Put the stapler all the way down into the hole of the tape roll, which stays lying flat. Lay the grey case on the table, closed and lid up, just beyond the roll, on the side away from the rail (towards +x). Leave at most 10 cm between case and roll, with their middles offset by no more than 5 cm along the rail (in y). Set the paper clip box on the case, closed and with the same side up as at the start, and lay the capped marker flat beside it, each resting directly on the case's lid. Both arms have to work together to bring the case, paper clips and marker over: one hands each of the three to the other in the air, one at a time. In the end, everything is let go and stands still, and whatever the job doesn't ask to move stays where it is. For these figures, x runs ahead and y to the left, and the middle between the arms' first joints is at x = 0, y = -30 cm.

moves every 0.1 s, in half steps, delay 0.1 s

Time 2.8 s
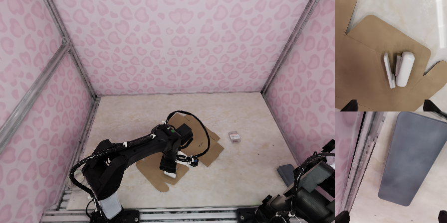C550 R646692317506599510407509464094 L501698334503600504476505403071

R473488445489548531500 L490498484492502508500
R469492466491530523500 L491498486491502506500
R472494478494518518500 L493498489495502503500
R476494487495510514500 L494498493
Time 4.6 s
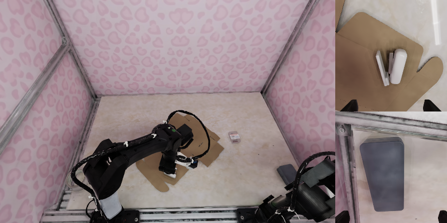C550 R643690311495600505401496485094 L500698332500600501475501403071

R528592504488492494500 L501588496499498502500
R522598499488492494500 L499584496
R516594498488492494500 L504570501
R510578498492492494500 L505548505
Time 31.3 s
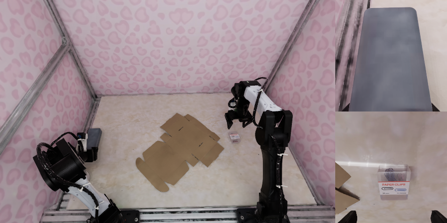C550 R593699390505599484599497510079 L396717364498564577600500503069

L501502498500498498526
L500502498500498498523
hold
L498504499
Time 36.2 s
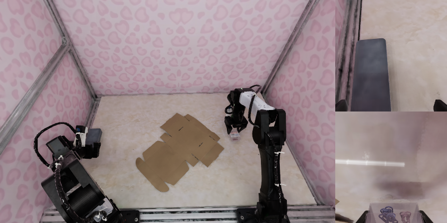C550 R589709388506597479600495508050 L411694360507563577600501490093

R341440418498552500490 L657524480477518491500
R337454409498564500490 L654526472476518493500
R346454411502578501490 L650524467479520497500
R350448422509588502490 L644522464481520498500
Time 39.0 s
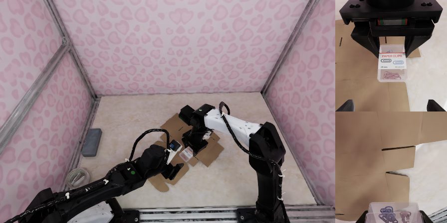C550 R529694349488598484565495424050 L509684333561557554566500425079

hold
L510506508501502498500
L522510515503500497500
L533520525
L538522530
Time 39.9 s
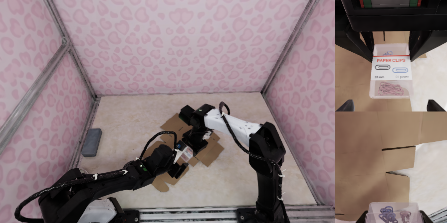C550 R529694349488598484565495424050 L515696338559561553566500425079

L531494526506498492500
L531482526508498490500
L526476523508498490500
L523474521506498492500
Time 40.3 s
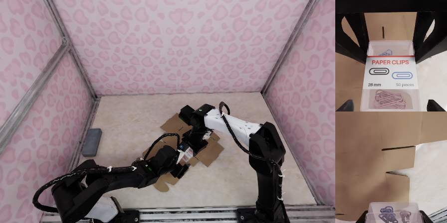C550 R529694349488598484565495424050 L518700340559561553567501426079

L521472518506500492500
L518472516504500493500
L518476514505500495500
L515478513505500495500
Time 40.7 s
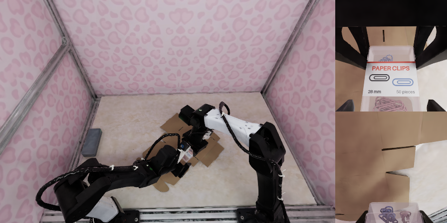C550 R529694349488598484565495424050 L518699341559560554567501426079

L515476513505500495500
L512480509
L508486506
L502496501
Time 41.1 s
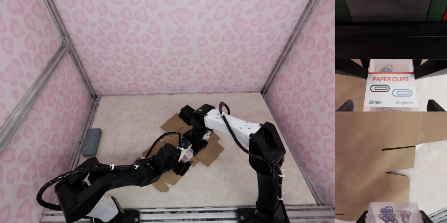C550 R529694349488598484565495424050 L520697342561558555567500426079

hold
hold
hold
L500502500500500500460
L500502500500500500460
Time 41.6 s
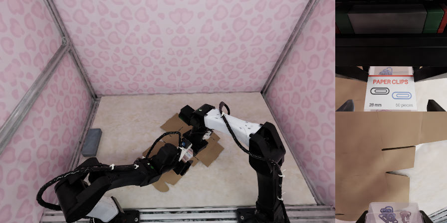C550 R529694349488598484565495424050 L520696342561557555567500426060

L500502500500500500460
L498502500498500500460
L498502500498500500460
L498502500498500500460
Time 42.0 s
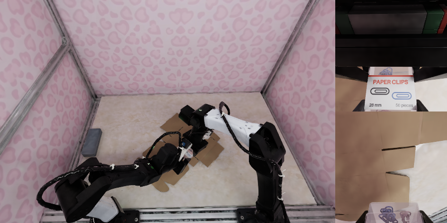C550 R529694349488598484565495424050 L520696342561557555567500426050

hold
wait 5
R500500500500500500529
R500500500500500500529
R500500500500500500525
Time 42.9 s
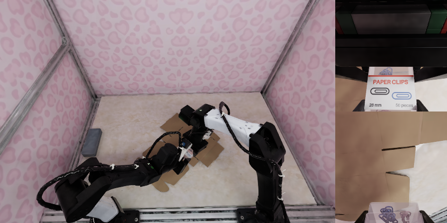C550 R529694349488598484565495424077 L520697342560558555567500426050

hold
hold
L502496500
R503482503 L484494485
R504462507 L466492469
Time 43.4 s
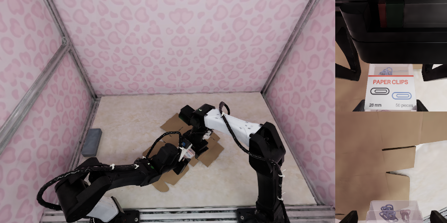C550 R529694349488598484565495424077 L520697342560558555567500426050

R540440513497506497500 L424496473502494500490
R579432514492512492500 L384508480500486502490
R637452505482524486500 L355524522497474505490
R676462498478534485500 L344532553496466507490
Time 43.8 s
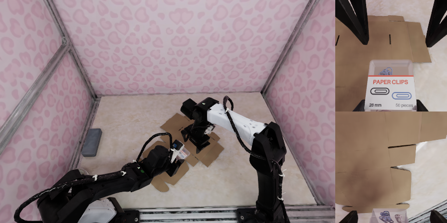C550 R535686354488598484560494420077 L507694341558555560573499432050

R691476472474538486500 L344534569496464509490
R691494447470538486500 L347534565496468509490
R680510427469540491500 L348528554497472507490
R672516419470542493500 L349526548497474505490
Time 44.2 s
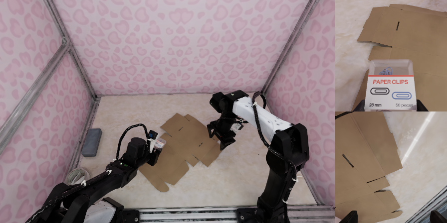C550 R566683351488596476538482409077 L480695357538557573589499454050

R664514412475550498500 L350530537495476505490
R658512410479554499500 L353530532495476503490
R655512406488560501500 L353516532497478503490
R651512407496566499500 L353498538503480503490
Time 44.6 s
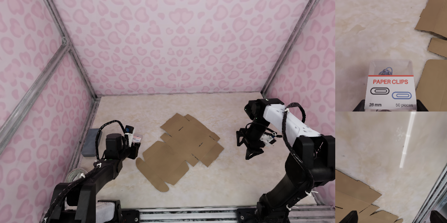C550 R590685341482594473511474404077 L455700363523561576596498473050

R651510409503572495491 L351486541507482503490
R651508415510574489491 L350488535507484503490
R644508405511576485490 L351494522507486503490
R635512392510576481495 L349494515507488503490
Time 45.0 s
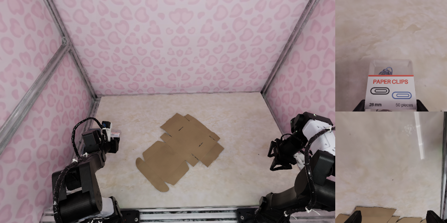C550 R618685326474596490460480410067 L424700370507561579600497494050

R612514371504578483492 L366496507507490504490
R596514358500578484494 L383496501507494504490
R568514342495580487492 L421500496505498503490
R547516333491582488495 L445500494505502503490
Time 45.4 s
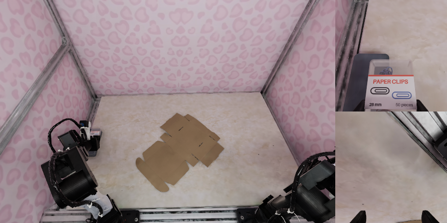C550 R636686304483598505420489441057 L401700371497559581600498506050

R530518329488582493492 L479500497505506503490
R525518328486580495494 L497500497502508501490
R525520328487572497492 L506500499502508501490
R525522328488566501495 L506500499502508501490
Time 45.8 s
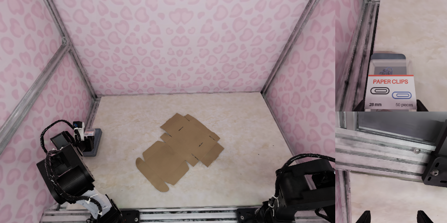C550 R640687276491599508401492489048 L398700371496558581600498506050

R527522327490556500500 L504500499502506501490
R529520325487550497500
R516526324487544497500
R504532322487540499500
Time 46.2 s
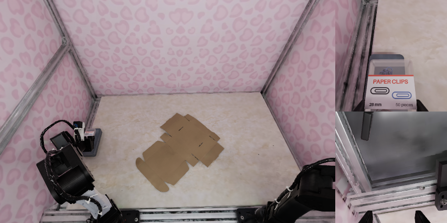C550 R643690252493600507402492520046 L398699371498558582600499504050

R493536339490532500500
R487538357490526500500
R486532395492518502500
R484526422494512501500
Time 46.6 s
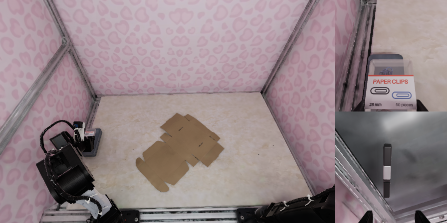C550 R642696226495600505409494542046 L398699371499557582600499503050

R489516453496506501500
R490510476
R493508487
R494508491
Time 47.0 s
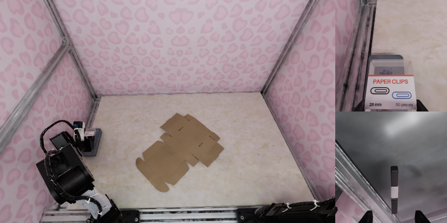C550 R642697222496600503410495544046 L398699371498557582600499503050

R492506492
R492506492
R492506494 L501504498
R495506495 L501504498
R497502497 L501504498
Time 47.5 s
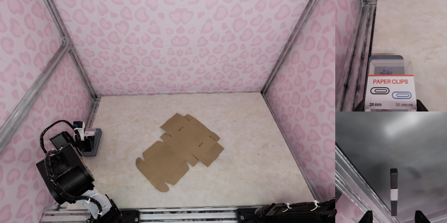C550 R641697221496600503410495544046 L398699371498557582600499503050

L501504498
L501504498
L501504498
L501504498
L501504498
hold
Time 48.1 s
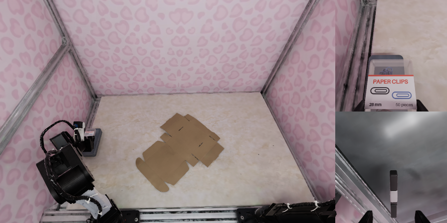C550 R641697221495600503410494544046 L398699371498557582600499503050

hold
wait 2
R503520497498500499500 L497506515
R506538492497500495500 L495512532500498502490
R501564498501500496500 L496522552
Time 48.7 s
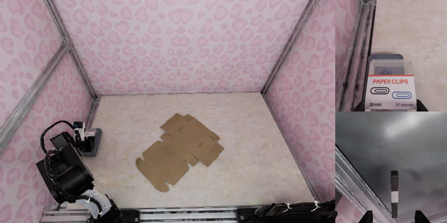C550 R642698219496600501410496544046 L398702371499558581600498503050

R494584508506500499500 L494520569
R494582512506500499500 L489508568505496505490
R498568511 L485502559508494506490
R503546505 L483496541508494506490
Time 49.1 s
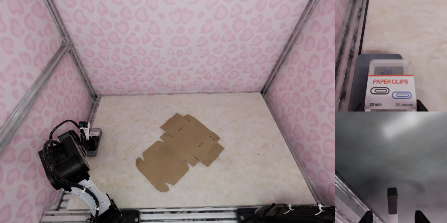C550 R640710221495600504411493544046 L399709377500560580600497503050

R505536503 L484494530508496506490
R505528505 L489496521505496503490
R502524510 L492498516
R501518512505498497500 L495498514
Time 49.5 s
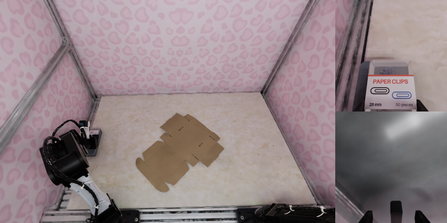C550 R640713219496600502410496544046 L398710380498557582600499503050

R499514515506498499500 L496498511
R497512515506500499500 L496498511
R497512515506500499500 L496498511
R497510515 L498498511
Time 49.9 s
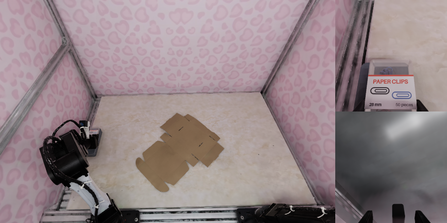C550 R641714219497600502410496544046 L398710380498557582600499504050

R497508513 L498498509
R498506509 L499498506
R499502504
hold
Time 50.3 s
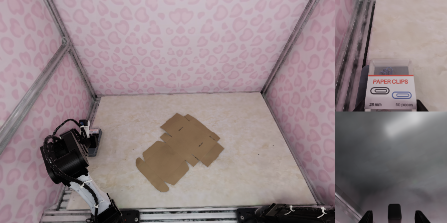C550 R640715221497600504410496544046 L397710381497557582600499505050

hold
hold
hold
R500500500500500500460 L500498500500500502521
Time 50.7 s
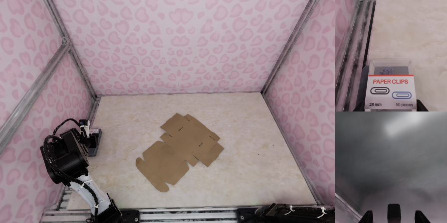C550 R640715221497600505410496544046 L397710381497558582600499505050

R500500500500500500460 L500498500500500502521
R500500500500500500475 L500498500500500502519
R500500500500500500489
R500500500500500500489
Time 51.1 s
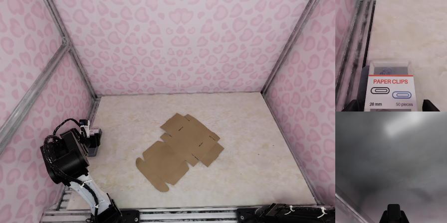C550 R640715221497600505410496544011 L397710381497558582600499505069

R500500500500500500490
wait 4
R500480498 L500478500
R501460498499500502490 L500458502
R509426521499494502490 L535432500498506500500
R517394539497488503490 L568410501498510500500
R522384585496478501490 L619424491494516499500
R523388626498468500490 L651454477489520496500
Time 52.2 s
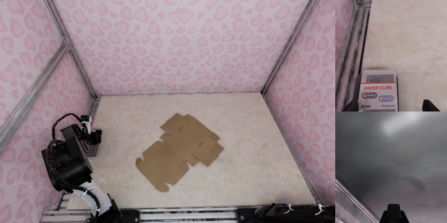C550 R641708224496600505409494540011 L404699382499557582600501501069

R506416659501464504490 L668498453482520494500
R485444674506462507490 L669526434476518493500
R470466678507458511490 L662528427481518496500
R464474673506454509490 L656516429485520499500
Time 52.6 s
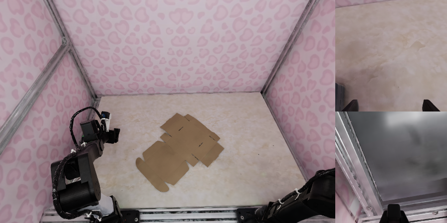C550 R645695247496600503402496517011 L432694378512560579599502484069

R464478671504444507490 L652506428492522500491
R461480669503438505490 L648500429496524499491
R459482666501428506490 L642498424500526498489
R456484662501424506490 L640496422501528498494
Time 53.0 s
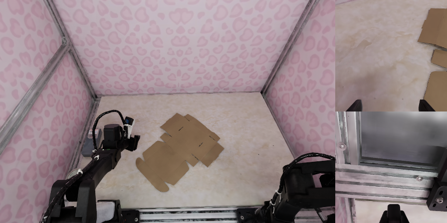C550 R642692279492600501404493473011 L464691366529559575592503462059

R446484656499420504490 L637494419503530495490
R437484652499420504490 L634492415503532493493
R423480643499420502490 L626490407504532491492
R414476635499422502490 L621488402504532491500
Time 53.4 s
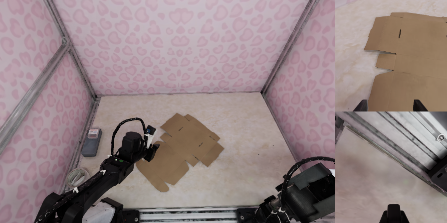C550 R635691302490599497427491432011 L487688353547555569582503442049

R404472627500424500490 L601488406504528491500
R397472621500428500490 L583486417504524489500
R383472607500432500490 L554492440502514491500
R375472599500434500490 L535492457502508491500
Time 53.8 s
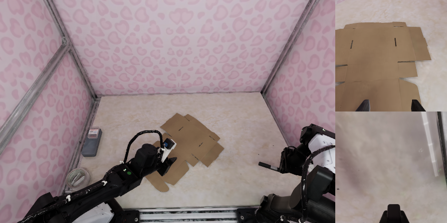C550 R618689327493599492475490404011 L507685335564551557565502424045

R370476592500442500490 L514496482503500493500
R364478587500446498490 L501498496501496494500
R358484578501452498490 L495502505501494496500
R354486571503456497490 L495502505501494496500
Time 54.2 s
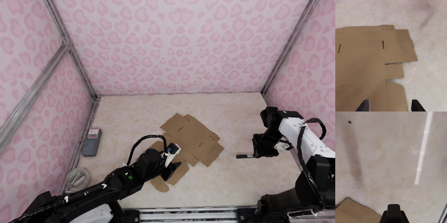C550 R595687342497599489514489402011 L509684332566550556564501423045

R352492559506460499490 L495502505501494498500
R349494556508462498490 L495502503
R344500543508464498490 L497502503
R339504533508466500490
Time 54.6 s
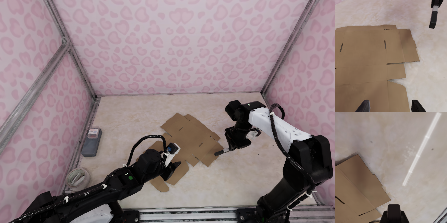C550 R573688350500599489537490408011 L509684333566550557565501424045

R337508515510470500490
R337512505510470500490
R353512495511476502490
R371512493511480502490
